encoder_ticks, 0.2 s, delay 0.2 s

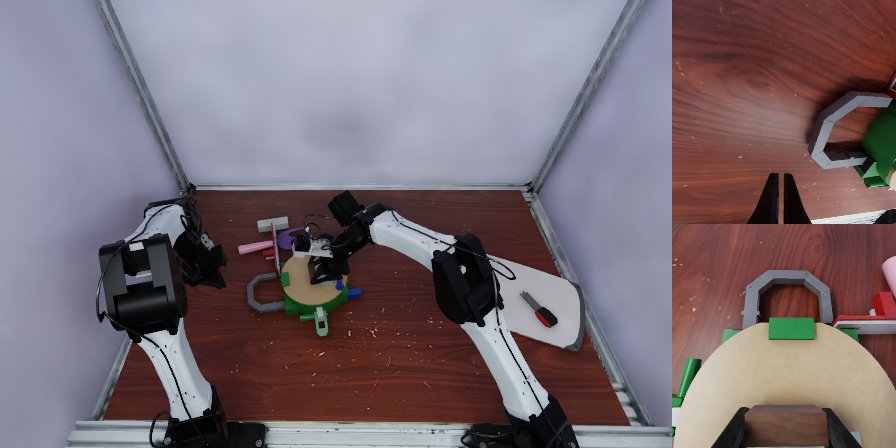R joints 38 141 120 -47 -39 -55, 369 124 77, -16 68 -71, 98 20 -2, 46. L joints 15 111 84 -69 15 -5, 335 352 77, -4 -26 -97, 36 -90 22, 5. Camera -155 47 862, 66 2 -75, 1 -100 -2
2476,3647,3413,1513,1607,1421,46,2221,3314,3000,1267,2218,1986,5

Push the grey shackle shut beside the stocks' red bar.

2471,3684,3483,1482,1607,1410,0,2221,3314,3000,1267,2218,1986,4
